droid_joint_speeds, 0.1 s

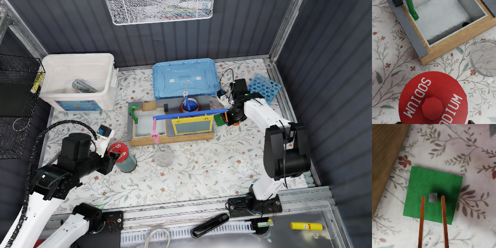R joints 5 97 64 -40 -5 -19, 361 -262 67, 28 11 -95, 41 -91 1, 31. L joints -24 46 49 -54 3 5, 206 202 193, 55 -31 -78, -50 -87 -1, 49. Camera -91 -49 923, 46 -3 -89, -10 -99 -2

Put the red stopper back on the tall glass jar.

[0.04, 0.08, 0.01, 0.05, 0.04, 0.04, 0.67, -0.03, 0.00, 0.01, -0.01, -0.02, -0.03, 0.46]
